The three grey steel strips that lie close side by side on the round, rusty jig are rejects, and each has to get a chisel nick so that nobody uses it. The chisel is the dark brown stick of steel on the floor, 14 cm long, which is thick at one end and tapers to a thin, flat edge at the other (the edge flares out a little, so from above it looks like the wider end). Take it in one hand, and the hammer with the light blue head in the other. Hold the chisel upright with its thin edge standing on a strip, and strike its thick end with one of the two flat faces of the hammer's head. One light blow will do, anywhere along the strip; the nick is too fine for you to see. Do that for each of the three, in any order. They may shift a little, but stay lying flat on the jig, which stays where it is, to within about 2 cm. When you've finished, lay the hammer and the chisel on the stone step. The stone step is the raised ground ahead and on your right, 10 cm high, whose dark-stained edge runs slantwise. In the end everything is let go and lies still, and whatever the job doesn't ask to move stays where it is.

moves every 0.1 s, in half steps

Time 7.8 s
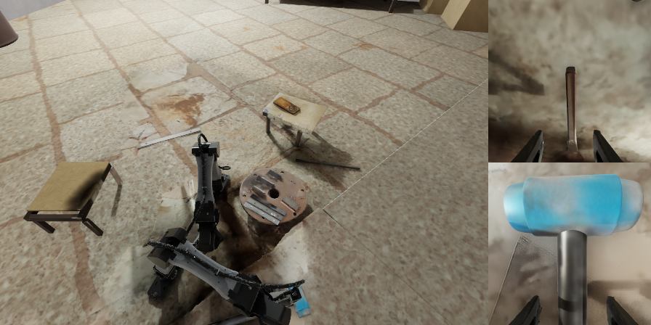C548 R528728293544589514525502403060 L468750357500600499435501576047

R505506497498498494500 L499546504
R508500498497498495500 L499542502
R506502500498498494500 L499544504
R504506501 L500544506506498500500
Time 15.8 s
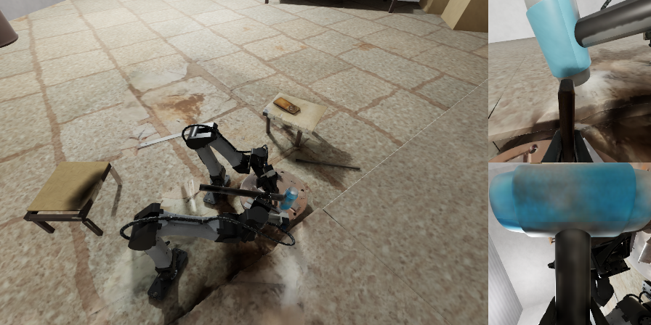C548 R524687380541515590475597495026 L537711391541505409409504459013

R477396537515492448490 L508474508487488483490
R480406534510494450490 L508468508489490480490
R484410527508496450490 L506466507491490480490
R490408517508500450490 L504466507492492479490
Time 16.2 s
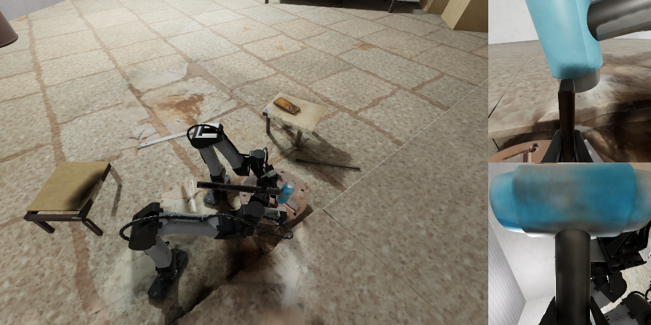C548 R522686385538513592476597496026 L538711392544501410410502456013

R490410515508500450490 L503472505495492481490
R490410515508500450490 L503480505495494481490
R486412518508500450490 L503488505495494483490
R488410516508500450490 L502484506497494482490
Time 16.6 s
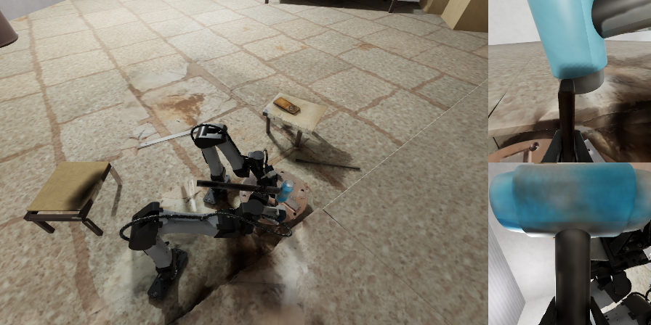C548 R521687387538513592476597496026 L539713392545500411411500455013

R490408511508500450490 L502474506499496480490
R493404506510500450490 L501466504498496478490
R494404502510500450490 L501468504499496480490
R495404503510500450490 L501470502499496482490
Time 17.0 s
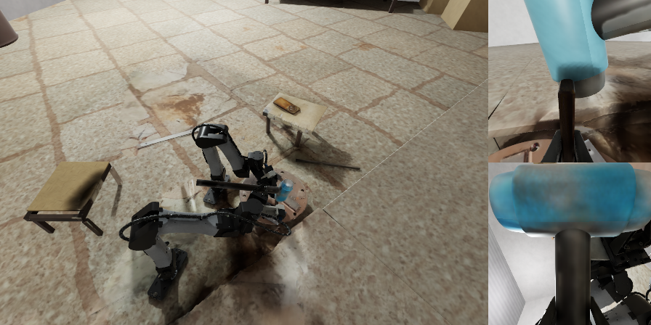C548 R521687388538513592476597496026 L539713392546499411411502454013

R495404503510500450490 L501472504500496484490
R495408503508500450490 L501474504498496484490
R497420503507500457490 L501478504498498486490
R501436502507500463490 L499484502499498490490
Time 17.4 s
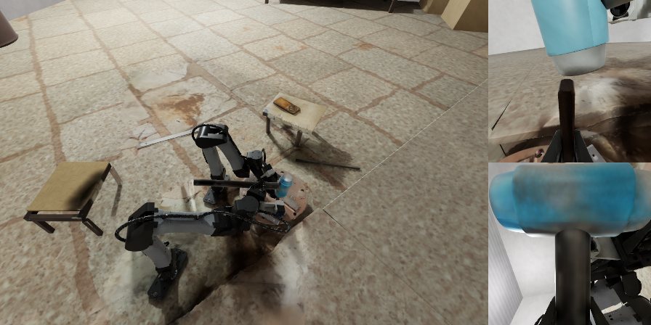C548 R519680388539508592485599498026 L539710393546495411412507453013

R505452503504500470490 L498492501
R506464500504500476490
R506470500503500481490
R506476500502500485490 L502508499
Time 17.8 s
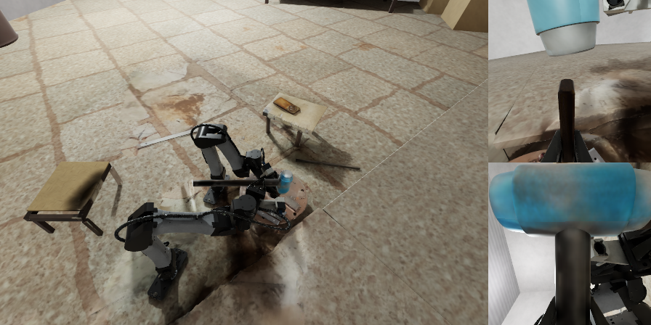C548 R519677388539503592494600499026 L539709393547494412412509453013

R506484500501500489490 L502508499
R504490501 L502508499
R504496501 L502508499
R504500501 L500508500
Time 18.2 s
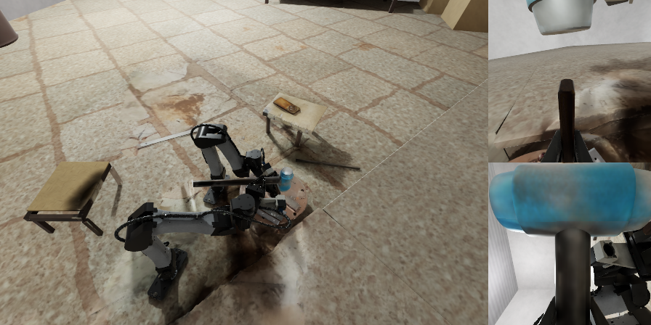C548 R520674388539501592499600500026 L539709393547494412412509453013

R504504501 L500508500
R504508501 L500506500
R504510501 L502504499
R504510499
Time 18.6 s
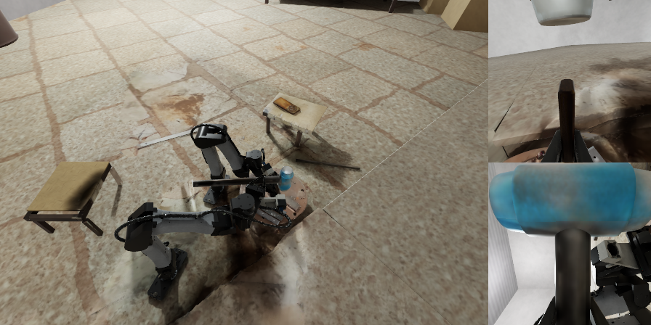C548 R520674388539500592499600500026 L539709393547495412412508453013

R504510499
R504510499
R504510499
R502508499
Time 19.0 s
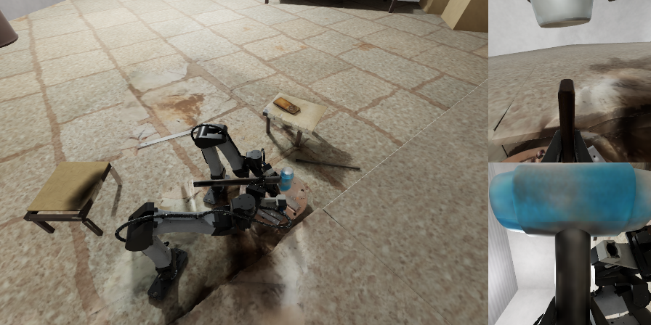C548 R520674388539501592499600500026 L539710393547495412412507453013

R502506499
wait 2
R497506505501502498490 L500502500
R496508509500502492490 L502506499501500502490
R493510514501500487490 L502508499
R492512519502500483490 L502506499501500502490
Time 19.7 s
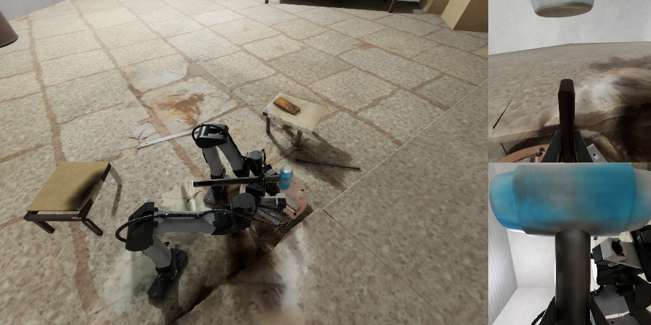C548 R519674390538500592501600500026 L539711393547496412412506453013

R492518517501502479490 L502508501501500504490
R494522516501504481490 L502508501
R495524514501504481490 L502510501499500504490
R497522513501504481490 L504512499
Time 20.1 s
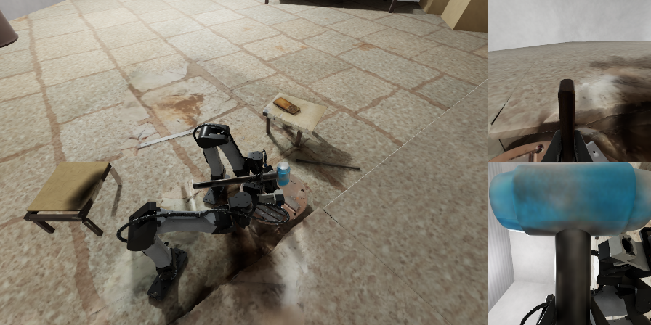C548 R518675393536496593510600500026 L540713393547498412412504453013

R497520513503506479490 L502510499499500504490
R497518513503506479490 L502504499
R495518514503506479490 L500500500499500502490
R497516511503506479490 L502504499
